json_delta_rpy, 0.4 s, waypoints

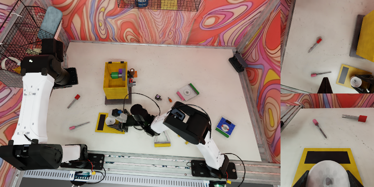R 192 196 32, 1 96 -29, 100 -2 -1, 50. L 278 348 251, 35 13 -93, 26 -96 -4, 0. Camera -87 24 853, 48 3 -88, 6 -100 0

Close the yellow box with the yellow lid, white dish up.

{"right": {"position": {"x": 20.5, "y": 19.0, "z": 75.1}, "rotation": {"roll": 5.0, "pitch": -3.0, "yaw": -4.0}, "grip": 0.07}, "left": {"position": {"x": -34.5, "y": 16.0, "z": -4.7}, "rotation": {"roll": -0.3, "pitch": -7.9, "yaw": -1.0}}}
